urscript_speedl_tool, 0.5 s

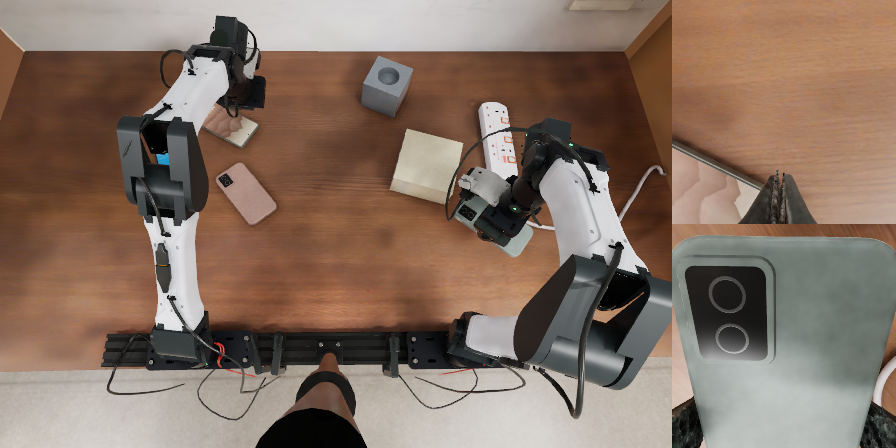R 321 699 257, 1 100 2, 62 -2 78, 74. L -193 747 575, 3 92 40, 100 0 -9, 0. Camera 806, 1 94 34, 100 -1 0

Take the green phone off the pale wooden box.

speedl(in_tool([-0.063, -0.061, 0.075, -0.01, -0.01, 0.12]), a=5) # right
rq_move(163) # right
speedl(in_tool([0.000, 0.000, 0.000, 0.00, 0.00, 0.00]), a=5) # left
rq_move(255) # left
